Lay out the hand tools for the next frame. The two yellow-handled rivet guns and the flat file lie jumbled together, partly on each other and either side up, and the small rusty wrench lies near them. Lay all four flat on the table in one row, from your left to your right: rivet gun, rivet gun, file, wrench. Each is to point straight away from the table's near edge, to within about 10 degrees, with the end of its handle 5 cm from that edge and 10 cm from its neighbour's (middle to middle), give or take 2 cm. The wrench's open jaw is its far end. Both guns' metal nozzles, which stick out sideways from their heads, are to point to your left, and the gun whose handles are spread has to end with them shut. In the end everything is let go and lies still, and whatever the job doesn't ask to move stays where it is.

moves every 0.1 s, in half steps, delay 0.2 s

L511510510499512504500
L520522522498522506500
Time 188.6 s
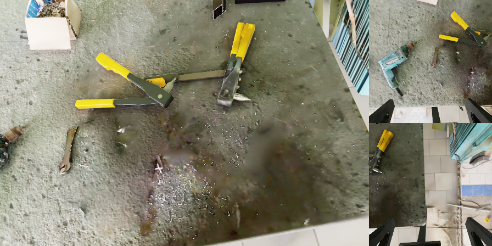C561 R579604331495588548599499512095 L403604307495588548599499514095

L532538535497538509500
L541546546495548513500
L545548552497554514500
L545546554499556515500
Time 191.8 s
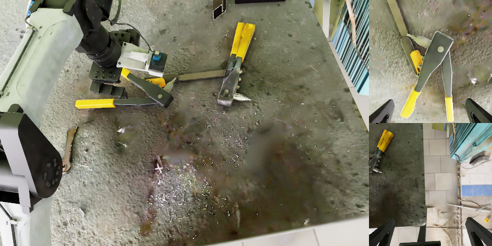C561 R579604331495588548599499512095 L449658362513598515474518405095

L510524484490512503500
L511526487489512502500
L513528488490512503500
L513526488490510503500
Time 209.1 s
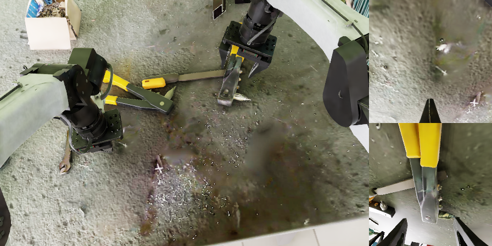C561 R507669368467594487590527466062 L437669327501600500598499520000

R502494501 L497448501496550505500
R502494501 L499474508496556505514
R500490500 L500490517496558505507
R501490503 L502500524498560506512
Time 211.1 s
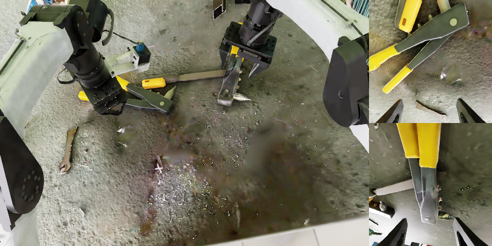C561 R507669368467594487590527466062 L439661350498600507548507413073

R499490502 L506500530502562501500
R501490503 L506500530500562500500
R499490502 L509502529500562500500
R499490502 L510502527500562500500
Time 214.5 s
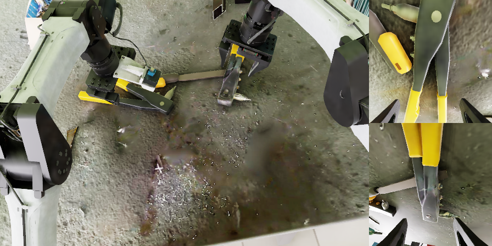C561 R507668368467594488590528466062 L440670365502600508468509406080

L500494500
L500494500
L500494500
L500494500
L500496500
L500496500
L499502502
L499508504
L499510504
L499514504
L499518504
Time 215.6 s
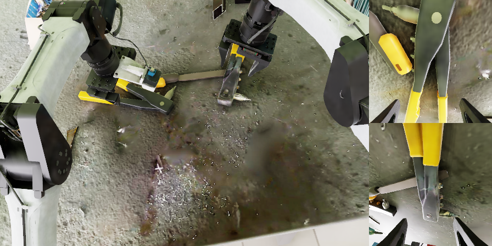C561 R507668368467594488590528466062 L441671365503600509467509406080

L498518506
L500520506
L501524504
L499528502497502501500
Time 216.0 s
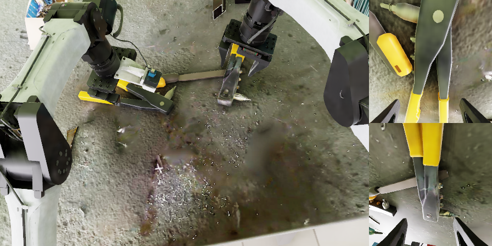C561 R507668368467594488590528466062 L441672365503600509467510406080

L499530502
L499532502
L499534502
L500538500
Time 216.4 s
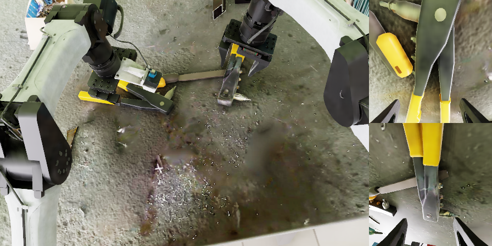C561 R507668368467594488590528466062 L441673366503599510467510406080

L500540500
L498540499
L499542497
L499542497
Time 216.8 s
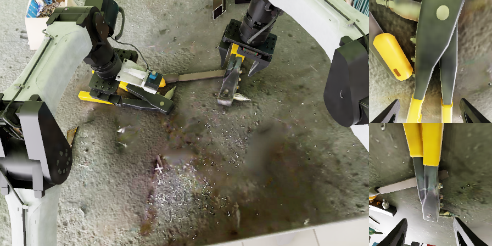C561 R507668368467594488590528466062 L441675366503599510467511406080

L499540497
L499536497
L499538497
L499536496
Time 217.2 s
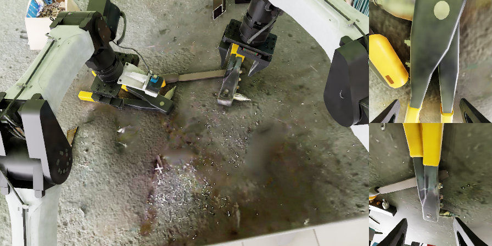C561 R507668368467594488590528466062 L441678366503599510467510406080

L499534497
L498532499
L500500500
L500500500500500500500
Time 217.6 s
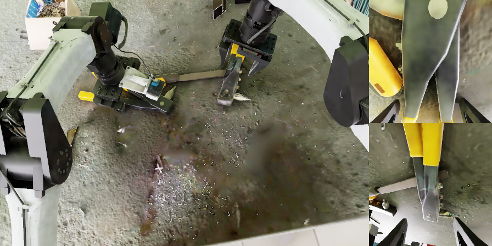C561 R507668368467594488590528466062 L441680365503600509467509406080

hold
hold
L500502500500500500460
L500502500500500500460
L499502497498500499460
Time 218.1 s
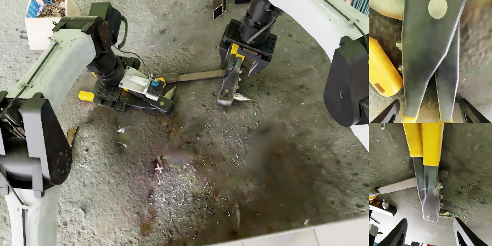C561 R507668368467594488590528466062 L441680365503599510467510406071

L498502493496500501460
L498504489495500502466
L498504489495498502466
L498504489495498502466
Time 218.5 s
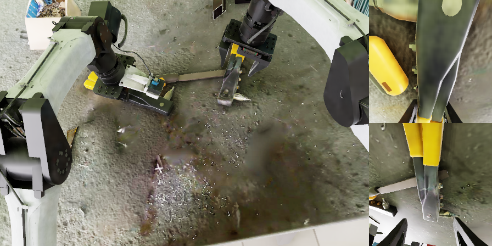C561 R507668368467594488590528466062 L441680367504599512466512407034

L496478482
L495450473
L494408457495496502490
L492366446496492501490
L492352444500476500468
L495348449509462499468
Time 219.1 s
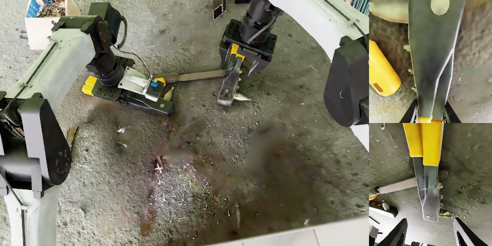C561 R507668368467594488590528466062 L440679363503600506466507406033

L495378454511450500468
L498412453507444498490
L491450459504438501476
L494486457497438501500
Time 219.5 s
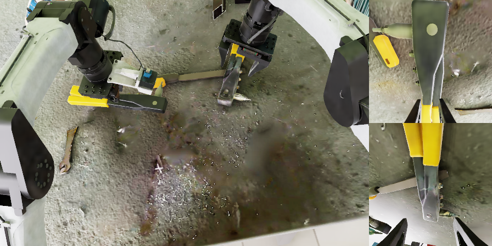C561 R507668368467594488590528466062 L440661355504600507480508402012

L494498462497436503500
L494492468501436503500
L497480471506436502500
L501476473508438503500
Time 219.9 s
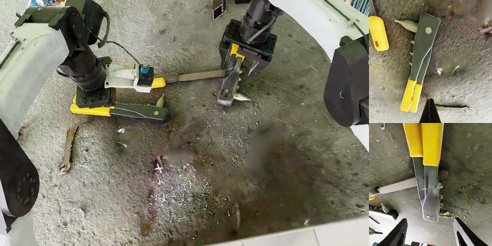C561 R507668368467594488590528466062 L439660346502600503508503400000

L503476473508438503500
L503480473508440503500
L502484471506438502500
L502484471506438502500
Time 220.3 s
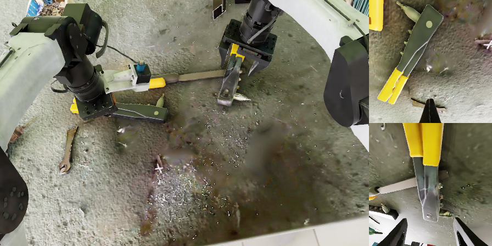C561 R507668368467594488590528466062 L438659340501600503536502407000

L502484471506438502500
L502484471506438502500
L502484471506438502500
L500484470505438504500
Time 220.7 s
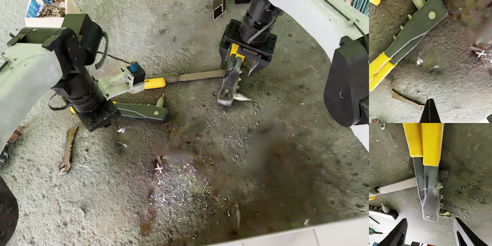C561 R507668368467594488590528466062 L438660334500600501561501420000

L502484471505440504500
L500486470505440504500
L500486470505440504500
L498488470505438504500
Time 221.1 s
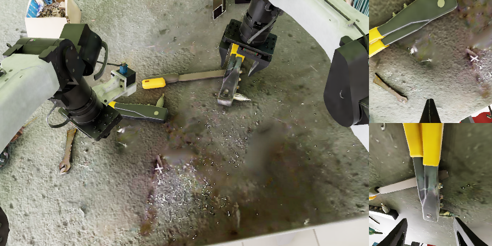C561 R507668368467594488590528466062 L438659328500600500580500440000

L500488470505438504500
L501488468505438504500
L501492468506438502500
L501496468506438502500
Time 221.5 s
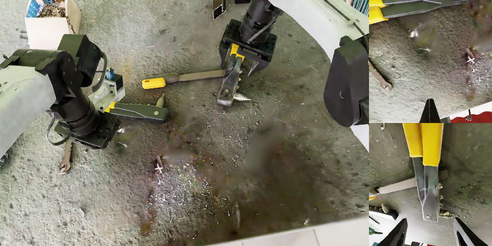C561 R507668368467594488590528466062 L438659322500600498594500465000

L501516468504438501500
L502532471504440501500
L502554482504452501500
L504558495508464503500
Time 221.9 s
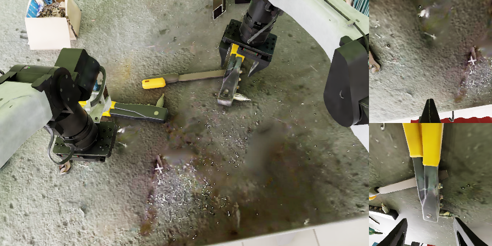C561 R507668368467594488590528466062 L438661315500600497600500493000

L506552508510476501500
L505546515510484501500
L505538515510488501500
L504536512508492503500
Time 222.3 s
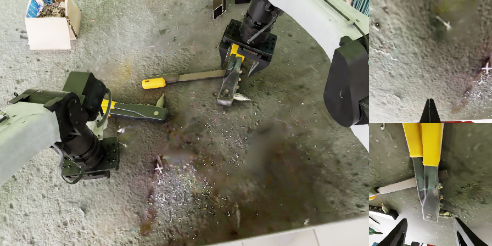C561 R507668368467594488590528466062 L438670311500600496600500509000

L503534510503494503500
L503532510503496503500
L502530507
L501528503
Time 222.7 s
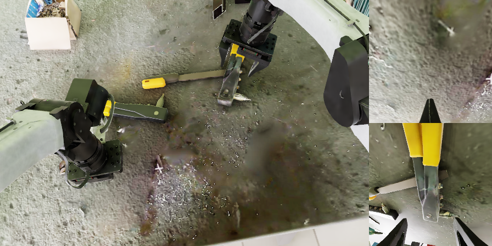C561 R507668368467594488590528466062 L438675312501600499599499513000

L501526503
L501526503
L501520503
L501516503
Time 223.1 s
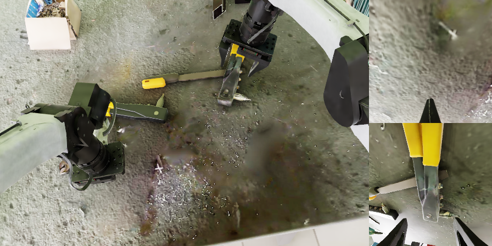C561 R507668368467594488590528466062 L438678312502600500599498513000

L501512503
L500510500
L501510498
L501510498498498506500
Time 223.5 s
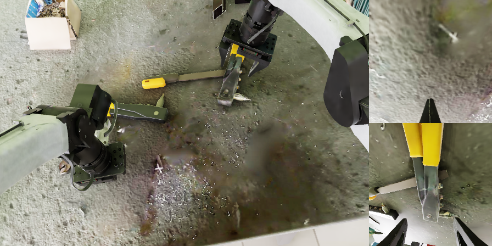C561 R507668368467594488590528466062 L438679312502600500599498513000

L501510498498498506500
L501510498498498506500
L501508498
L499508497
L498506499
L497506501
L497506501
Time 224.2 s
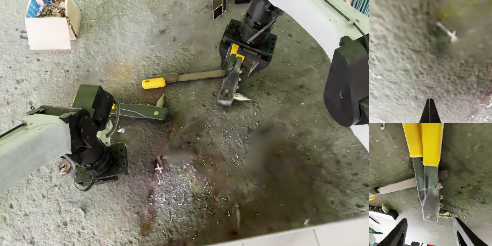C561 R507668368467594488590528466062 L439679312502600500599498513000

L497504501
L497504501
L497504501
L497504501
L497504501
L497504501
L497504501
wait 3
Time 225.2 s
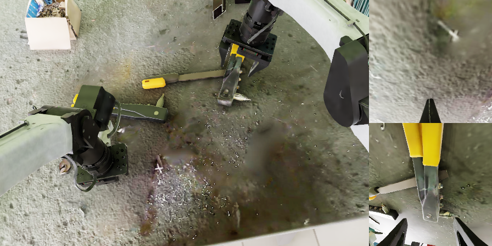C561 R507668368467594488590528466062 L439680312501600499599499514000

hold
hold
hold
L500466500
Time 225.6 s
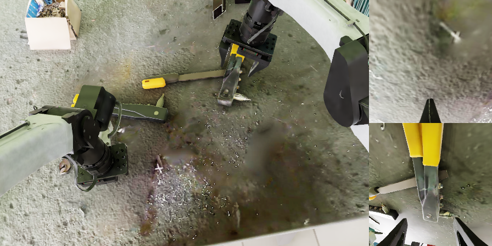C561 R507668368467594488590528466062 L439680312500600499599500514000

L500434500
L500388500
L501350503
L502358505503514499500
L503384503498530499500
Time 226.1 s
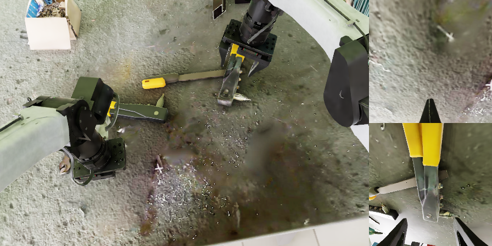C561 R507668368467594488590528466062 L439672314500600499599500514000

L502436501491544501500
L503468503489554502500
L507492511490560503514
L509504518491562501510
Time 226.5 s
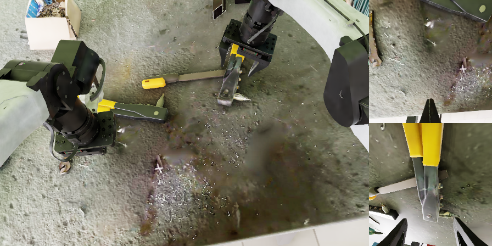C561 R507668368467594488590528466062 L440655319500600504600499503000

L510502525496564501516
L512498532498564499508
L512498532500564500515
L512498532500564500510
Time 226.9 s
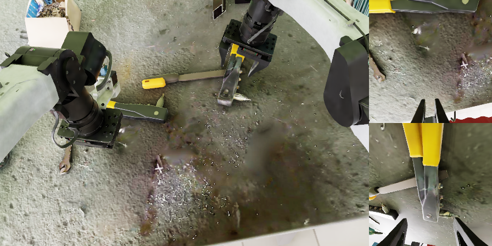C561 R507668368467594488590528466062 L441657322500600499597500476016

L512500532498564499515
L511500534498564499511
L511500534499566497516
L512500532499566497511
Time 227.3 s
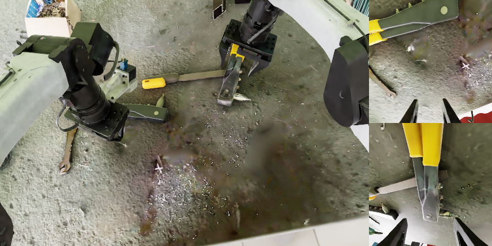C561 R507668368467594488590528466062 L443658328499600500587501450035

L512500532499566497516
L512500532498564499510
L513502530498564499515
L513502530496564499511
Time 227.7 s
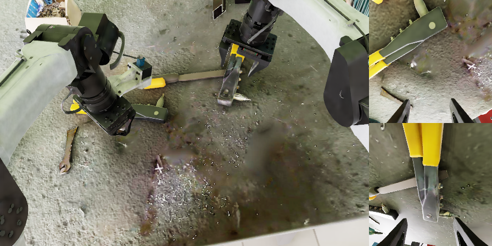C561 R507668368467594488590528466062 L444660335499600500569501427056

L513502530496566499509
L513502530496566499500
L512502526496566499500
L512502526496564499500
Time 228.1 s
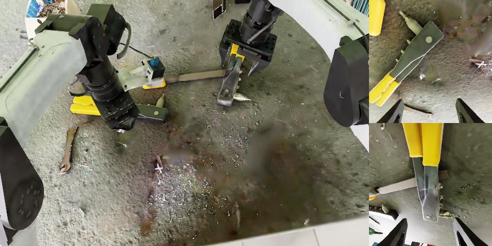C561 R507668368467594488590528466062 L445661341498600500545501411070

L512502526496564499500
L514504526496564499500
L514510526494566498500
L513514524494562498500
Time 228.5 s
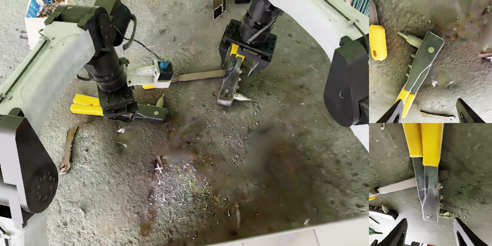C561 R507668368467594488590528466062 L447663348498600501518502402071

L509512512494548498500
L505514498492534497500
L505514493494524498500
L504516495495516496500
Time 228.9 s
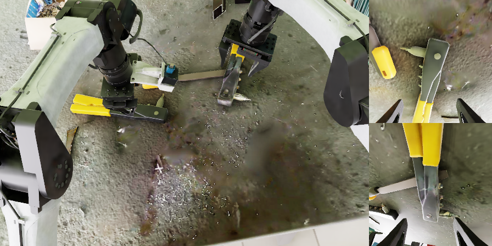C561 R507668368467594488590528466062 L448666353498600501493501400071

L505520498497512497500
L505524498497512497500
L506528496495510496500
L505528498495510496500
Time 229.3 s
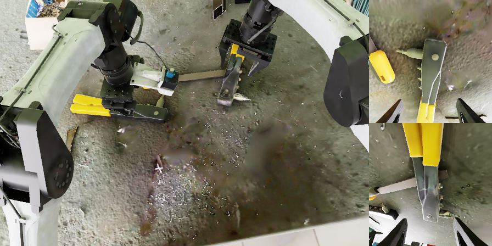C561 R507668368467594488590528466062 L448667353498600501487501401071

L505522498497508497500
L504516495497508497500
L505510493497506497500
L504506495497506497500
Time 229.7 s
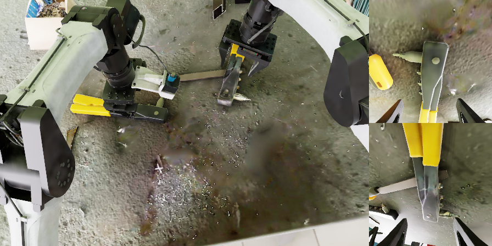C561 R507668368467594488590528466062 L448670353498600500485500401071

L504504495497504497500
L505504493497504497500
L505504493497504497500
L505504493497504497500
L505504493497504497500
L505504493497504497500
L504502495497504497500
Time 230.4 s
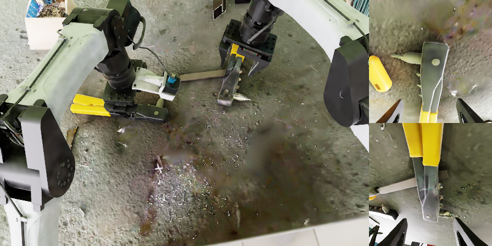C561 R507668368467594488590528466062 L448671353498600500484500401071

L506500496497504497500
L506500496497504497500
L506500496497504497500
L506500496
L504500495
L504500495
L503500497
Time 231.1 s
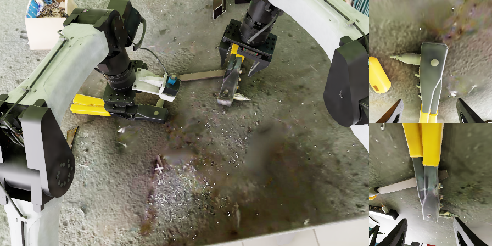C561 R507668368467594488590528466062 L448671353498600500484500401071

L504500495
L503500497
L505498498
L505498498
L505498498
L505498498
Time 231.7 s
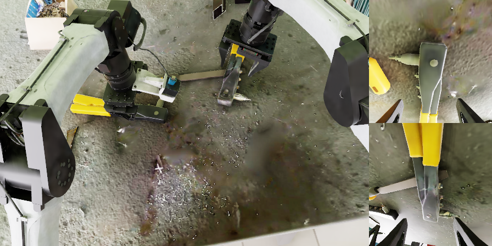C561 R507668368467594488590528466062 L448671353498600500483499401071

L505496498
L503496497
L506502496
L506508496
L506512496
L508516494
L508520494498500495500
L508518496
L507518498
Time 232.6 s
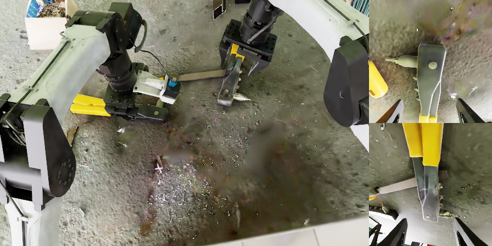C561 R507668368467594488590528466062 L449673352497600499483499402071

L507520498
L507522498
L505522498
L506522500
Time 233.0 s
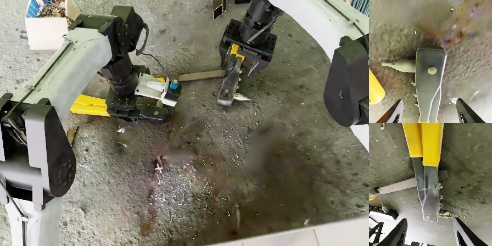C561 R507668368467594488590528466062 L449675352498600499482499402071

L505522498
L505524498
L505526498
L505524498
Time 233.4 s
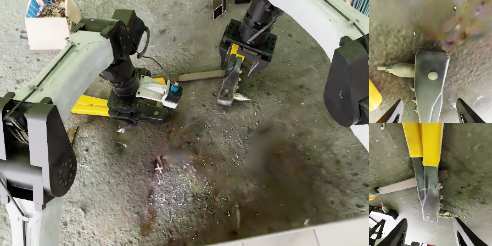C561 R507668368467594488590528466062 L449677352498600499482499402071

L505524498
L505524498
L505522498
L505522498
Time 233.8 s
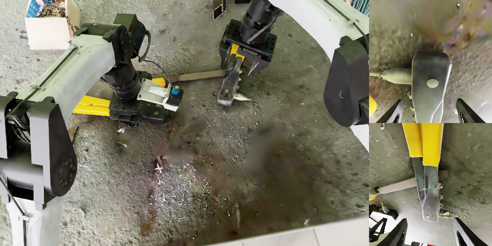C561 R507668368467594488590528466062 L449679352498600499482499402071

L504524495
L505524493
L500500500500500500500
hold
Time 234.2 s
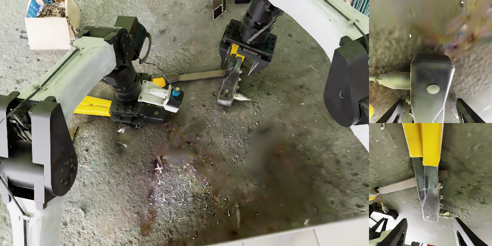C561 R507668368467594488590528466062 L449681352498600499482499402071

L500498500
hold
L500498500500500500460
L500498500500500500460
L500498500500500500460
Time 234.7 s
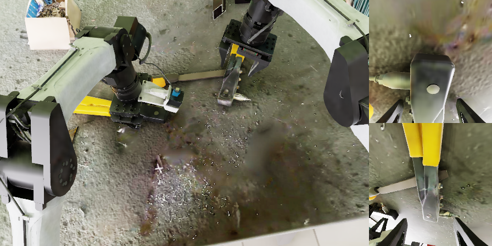C561 R507668368467594488590528466062 L449681352498600499482499402062

L499498496498500499467
L499500496498500499468
L499500496498500499468
L499494496
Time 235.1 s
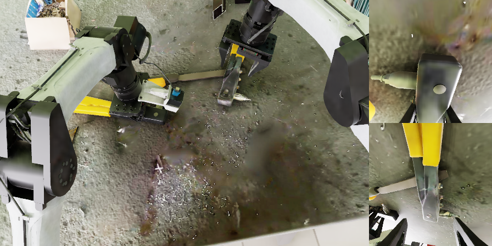C561 R507668368467594488590528466062 L449681352498600500482500402033

L498488493
L497472490
L496456486
L496434482
L495412479
L496412486
L498416499509498499490
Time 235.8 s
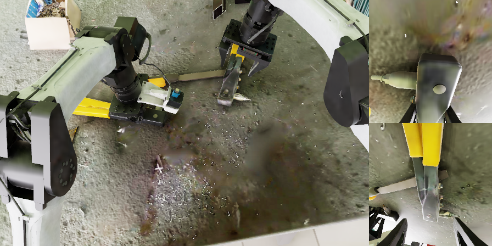C561 R507668368467594488590528466062 L449680350498600497482496402033

L499424508513498498490
L500426513515498499490
L500426513515500499490
L500426513515500499490
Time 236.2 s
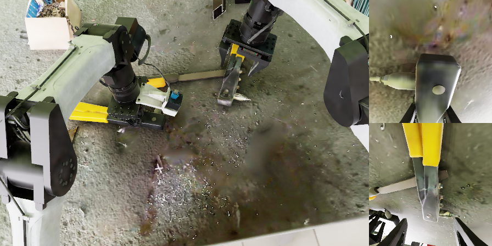C561 R507668368467594488590528466062 L448679348498600492482492402032

L500426513515500499490
L499426515515498499490
L499426515515498499490
L499430515516498497490
L499436515515500499490
L500440513513500498490
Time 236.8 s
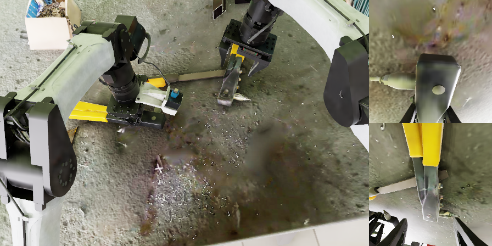C561 R507668368467594488590528466062 L449678348498600493482492402032

L498444512513498498490
L498444512513498498490
L498444512513498498490
L498444512513498498490
L497416508513498498490
L496388501513498498490
L491366490513482498490
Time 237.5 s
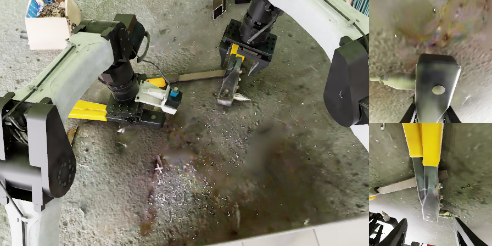C561 R507668368467594488590528466062 L449677348498600493482493402032

L486354480515468499490
L483378475513452500490
L480410472510444501490
L480442474506438500490
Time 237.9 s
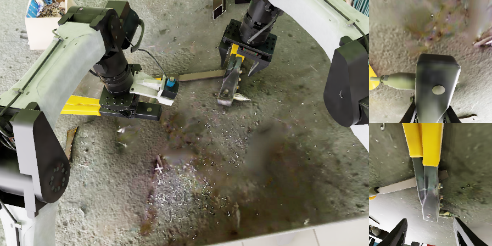C561 R507668368467594488590528466062 L448665346498600495488495401032

L477464475506436502490
L476472477506434500490
L479470482508434501490
L478464490513432500490
